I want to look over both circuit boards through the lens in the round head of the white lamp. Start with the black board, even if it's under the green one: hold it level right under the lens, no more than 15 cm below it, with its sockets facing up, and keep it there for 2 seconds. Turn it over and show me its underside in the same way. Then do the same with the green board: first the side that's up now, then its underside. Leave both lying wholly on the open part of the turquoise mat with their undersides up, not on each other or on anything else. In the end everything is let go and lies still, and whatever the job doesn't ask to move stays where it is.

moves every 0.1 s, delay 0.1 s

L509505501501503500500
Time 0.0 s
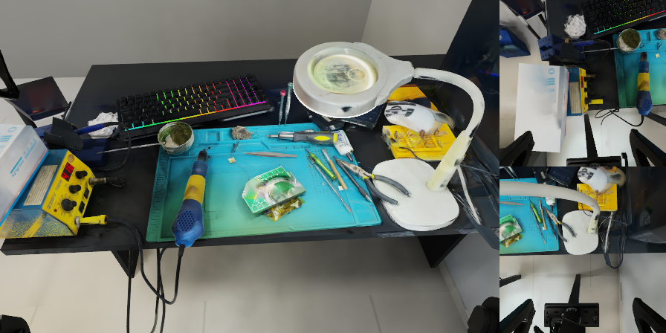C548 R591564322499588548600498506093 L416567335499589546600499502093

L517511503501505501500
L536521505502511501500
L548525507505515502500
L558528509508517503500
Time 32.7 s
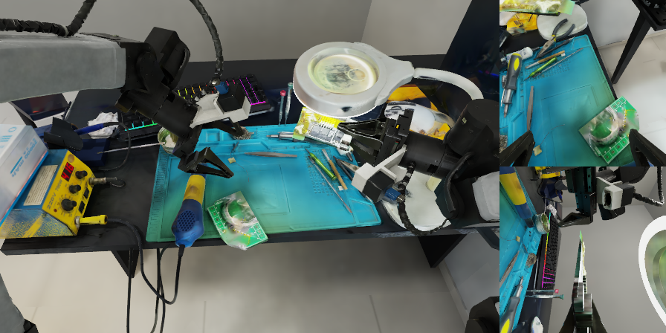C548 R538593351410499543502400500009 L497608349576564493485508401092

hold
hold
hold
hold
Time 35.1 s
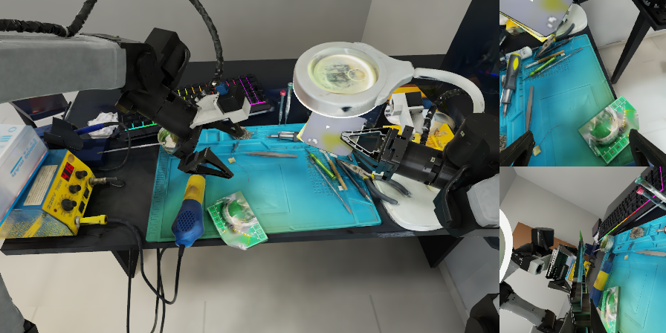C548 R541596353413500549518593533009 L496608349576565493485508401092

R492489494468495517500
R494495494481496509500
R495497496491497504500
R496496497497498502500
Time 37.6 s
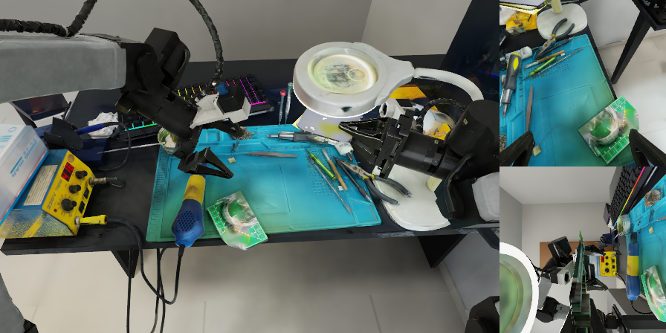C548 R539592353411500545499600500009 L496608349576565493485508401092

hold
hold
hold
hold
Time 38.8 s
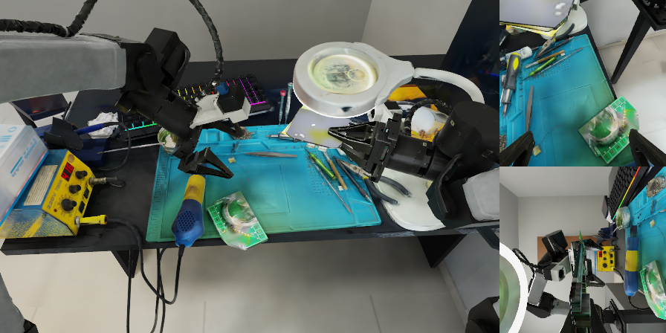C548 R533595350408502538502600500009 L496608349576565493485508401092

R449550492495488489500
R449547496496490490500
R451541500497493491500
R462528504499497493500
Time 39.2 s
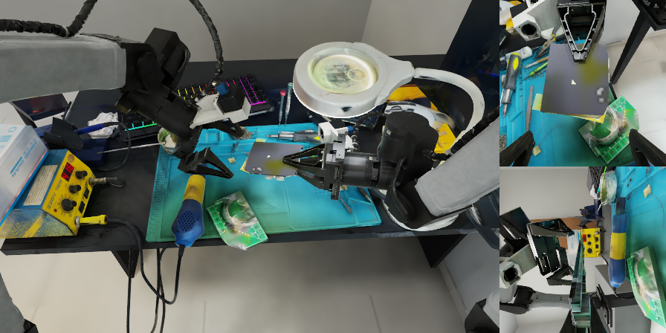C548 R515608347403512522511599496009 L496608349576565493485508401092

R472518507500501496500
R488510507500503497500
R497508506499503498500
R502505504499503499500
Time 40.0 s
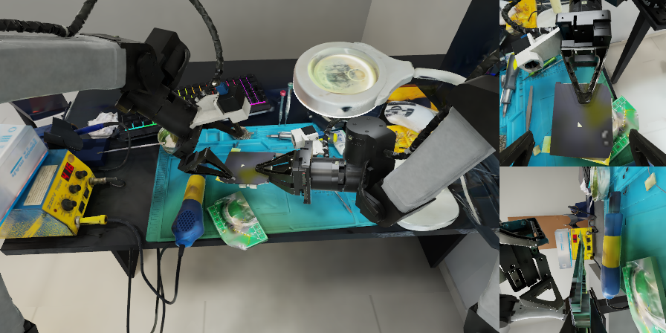C548 R505614348404516521516599497009 L496608349576565493485508401092

R501503500
hold
hold
hold
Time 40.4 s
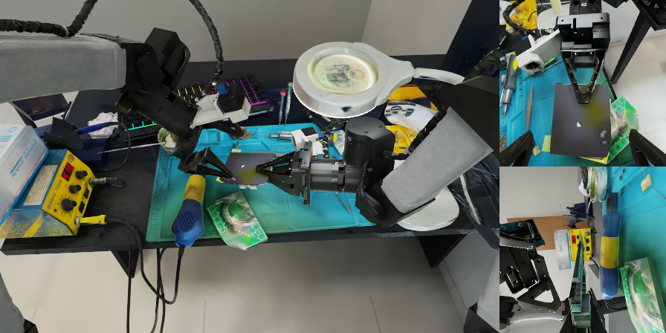C548 R505614348404517521516599496009 L496608349576565493485508401092

hold
hold
hold
L504507502498500502500
L508515503496500503500
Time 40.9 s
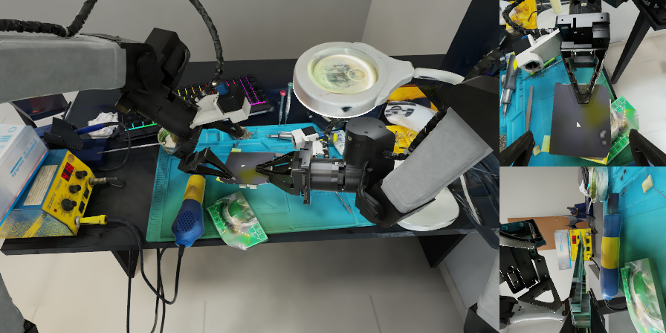C548 R505614348404516521516599497009 L496608349576565493485507401092

L511520503495501503500
L513518503496501503500
L514511501498502502500
L513506502499502502500
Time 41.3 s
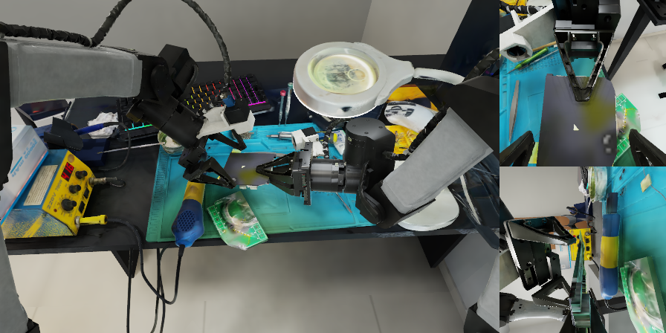C548 R505614348404517521516599496009 L498616348574566487484499401092

L511503503
L509503503500501501500
L507501502
L506499503
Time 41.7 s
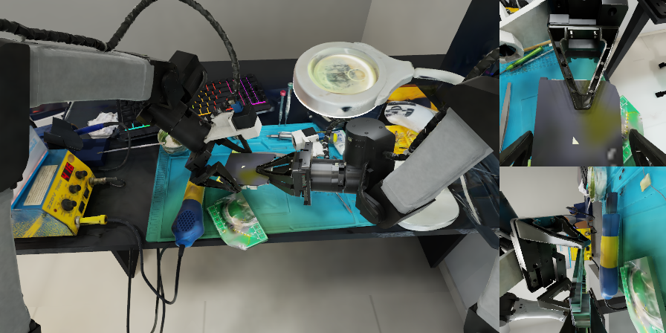C548 R505614348404517521516599496009 L500619348573567485482497402092

L506496504
L506495504
L505495503502500501494
L505496503502500501494
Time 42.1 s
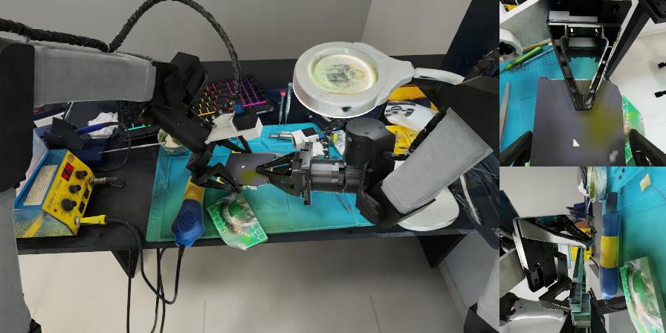C548 R505615348404517521516599496009 L500619348573567484482497402091

L504497502501500501488
L502498501501500501488
L500500501500500500488
L500500501500500500488
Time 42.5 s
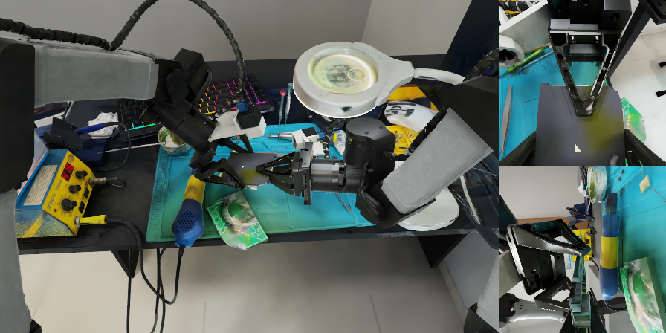C548 R506615348404517522516599496009 L501618348573567485481498402079

L500500501500500500494
L500500501500500500494
L500500501501500500494
L500500501501500500504
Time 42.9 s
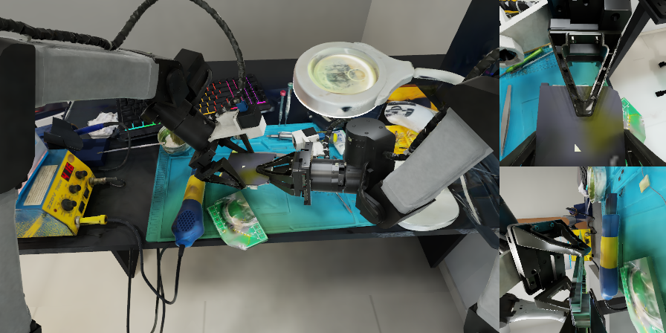C548 R506615348404517522516599496009 L501618348572567484481497402079

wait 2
R500500500500499500527
R500500500500499500527
R500500500500500499518
hold
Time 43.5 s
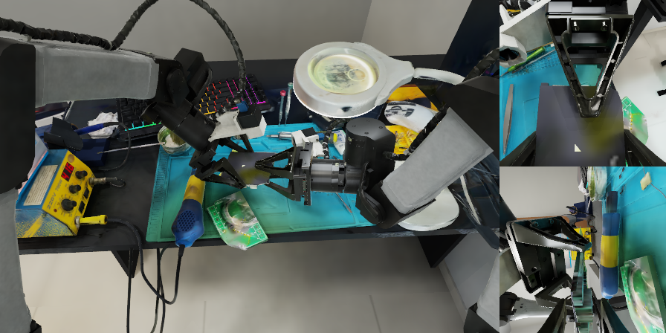C548 R505614348404516521516599496034 L501618349572568486482499402079

L500499498
L500499498
R509498500 L500499498
R517496498 L500499498
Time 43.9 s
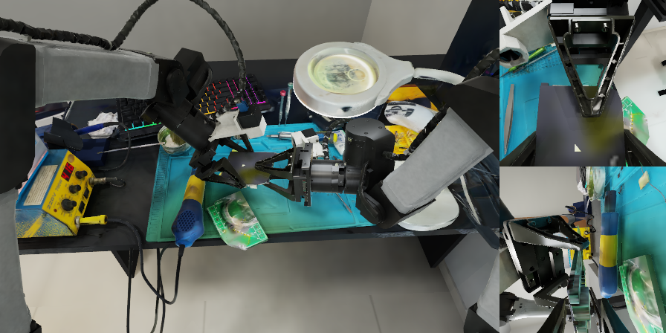C548 R506615347404517521517599495035 L501619349572568486482499402079

R536491493500504499500 L500499498
R551486490501508499500 L500499498
R559482491500517497506 L506499500500493502500
R559482493499525495506 L512499502502487505500
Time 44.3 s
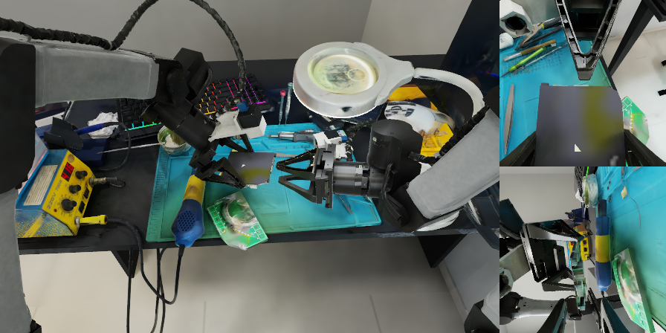C548 R518613346406519528518598493036 L501619349572568486482499402079

R557486496497531494508 L522500502504474509500
R558491500494536493505 L528494505507463511500
R560498503491539493507 L531491508509451509500
R562502503487541493500 L531491514510443505500
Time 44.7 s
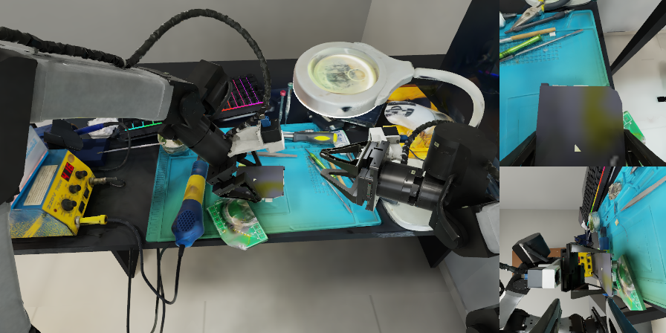C548 R535603344418520554519598493045 L508623344565576497501495400079

R563507502484541494506 L526501516510437500500
R564512501482541495500 L521507517510435496500
R555517501481536497500 L515507519511436493500
R546516501483530498500 L512502521513437490500
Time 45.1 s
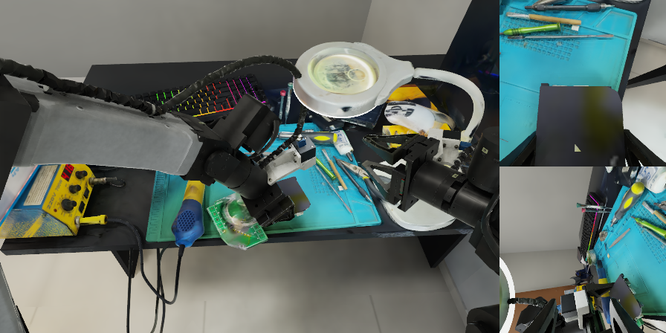C548 R552598345445525579519597483051 L518629339551582528547501412079

R530510502488520500500 L509500524513440489500
R520506502492513500500 L503505522511443490500
R511501502496508501500 L500500523509446491500
R507495503499506501500 L501489527509448490500
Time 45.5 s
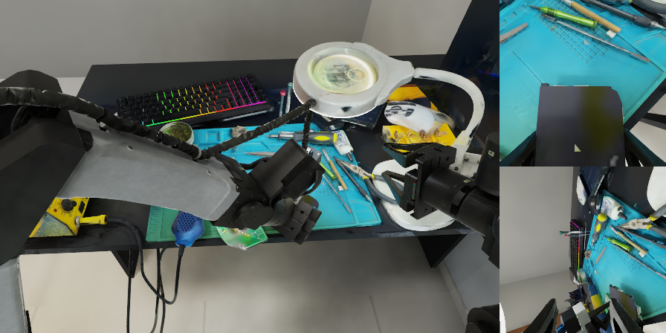C548 R560603344460537584518593468051 L523635338532578553583504444079

R506491503501505502500 L499483528508452491500
R505490504502504502500 L493485526506456493500
R503491503502503502500 L487492523503461496500
R502494502 L484497520502464498500
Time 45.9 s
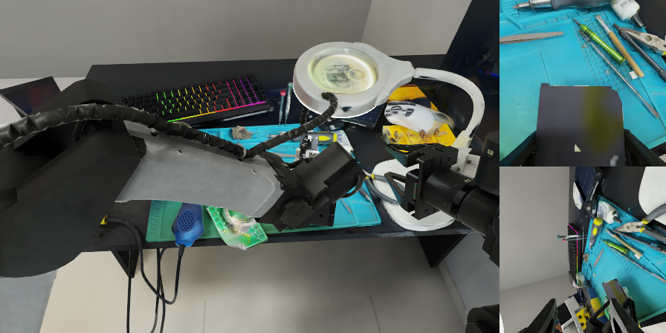C548 R561603345463538585516593466051 L528633345515575564598496482079

R501496501 L483498519501469500500
R500498501 L484497518501472501500
L483502515501479504500
L482508514502484507500
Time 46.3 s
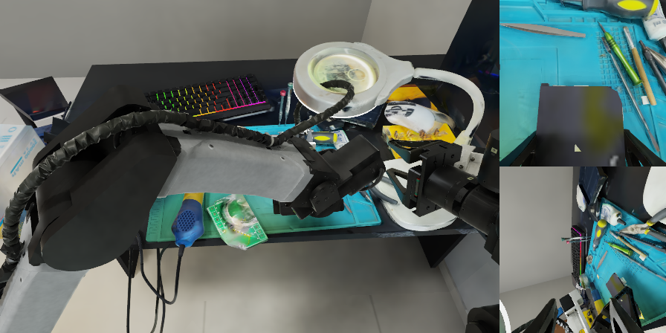C548 R562601345464536586514593467051 L529633348502578562599492508079

L481513512503489508500
L483514511504492509500
L486510511505494507500
L489505512506495506500
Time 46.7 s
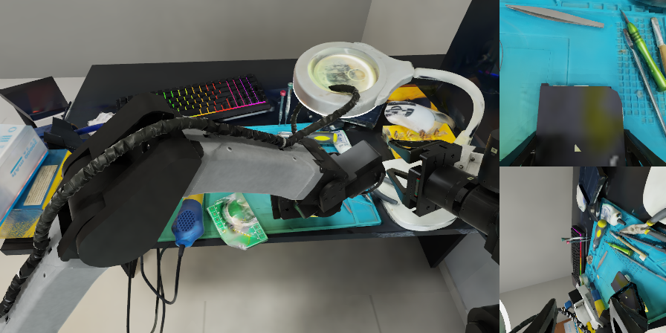C548 R562601345464536586514593467051 L527639348494581559599497516079

L491499513507496504500
L491499512506496504500
L491499512506496504500
L491499512506496504500
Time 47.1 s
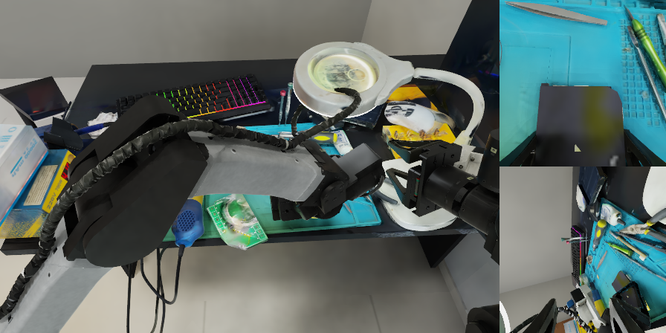C548 R562602345464536586514593467051 L527640348492581559599497516079

L491499512506496504500
L490499511506496504500
L491499510505497504500
L493499507504498503500
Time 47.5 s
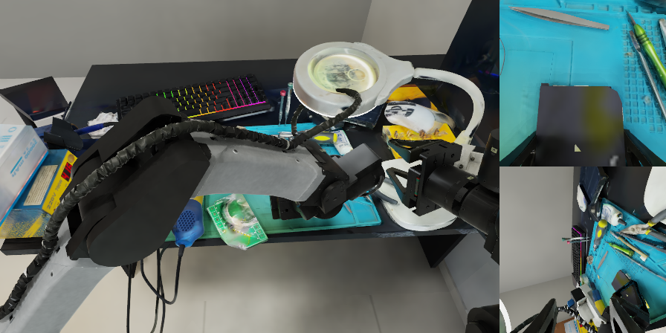C548 R562601345464536586514593467051 L526640350490579560598499518079

L495499504503499502500
L498499501
hold
hold
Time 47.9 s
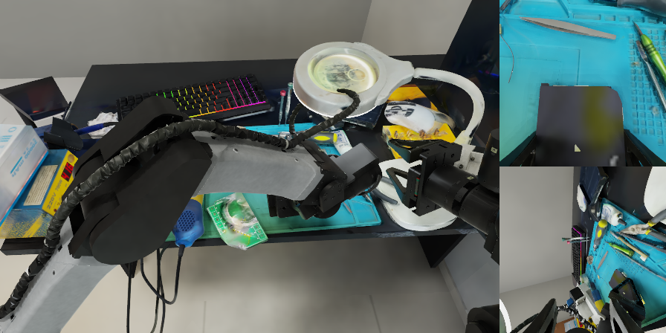C548 R562601345464536586514593467051 L524640352488577562598500519079

hold
hold
L501500499500500500515
L500500499500500500515
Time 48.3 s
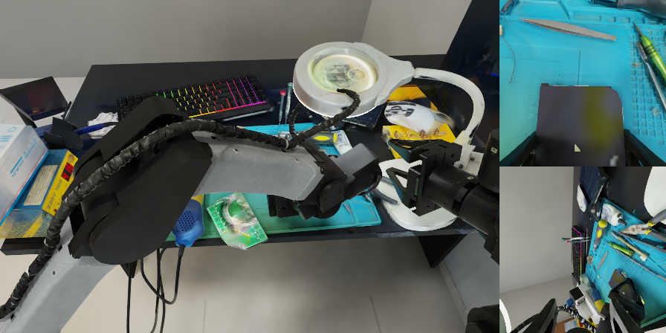C548 R562601345464536586514593467051 L524640352487577563598500520080

L500500499499500500510
hold
L501500498
hold
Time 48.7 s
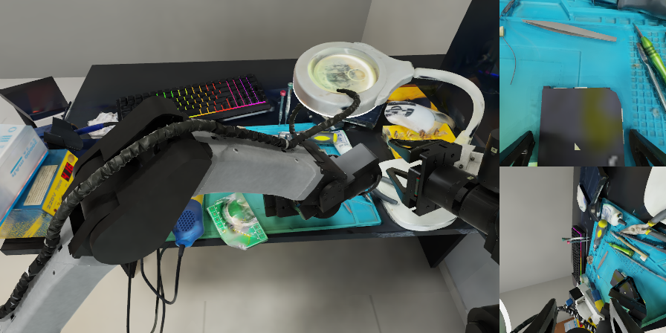C548 R562601345464536586514593467051 L524640352487577563598500520092

L501497498499501499500
L502493498
L502488498500501497500
L502483497501501497500
L501474496502501495500
L501464495503501493500
L492460488508496493500
L485459480512492494500
L469466470506491495500
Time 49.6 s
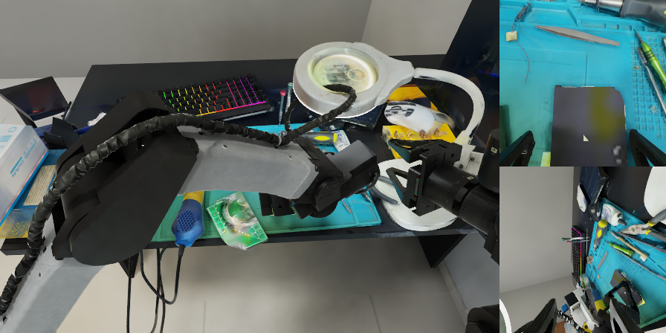C548 R562601345464536586514593467051 L521635350487575565598499521092

L457472466500491495500
L447479468490488491500
L445484472483485487500
L456493476484483486500
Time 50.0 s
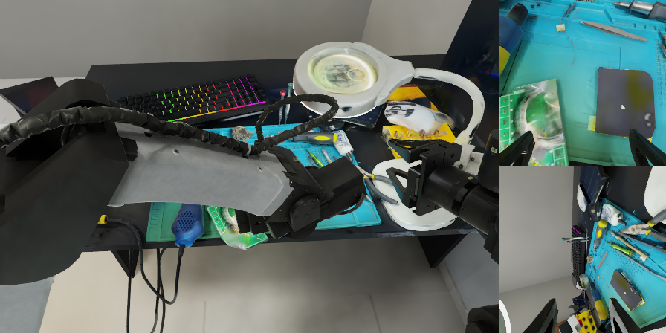C548 R562601345464536586514593467051 L509630339484576563596496529092

L465501478486483487500
L481504482491489491500
L491502487494493494500
L497496493496497495500
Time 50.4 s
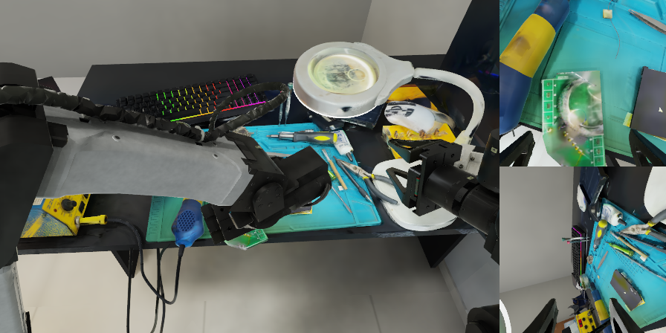C548 R562601345464536586514593467051 L499630334483584551590492543092

L499492496498498496500
L499492497498499497500
L499492497499499497500
L499492498499499497500
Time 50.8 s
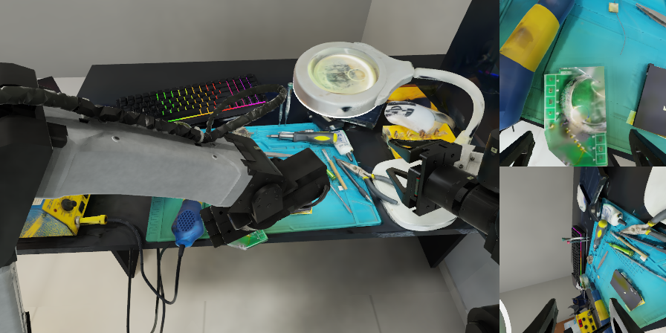C548 R562601345464536586514593467051 L499631333483585549589491545092

L499494499
L498498499
L498502500
L499502500
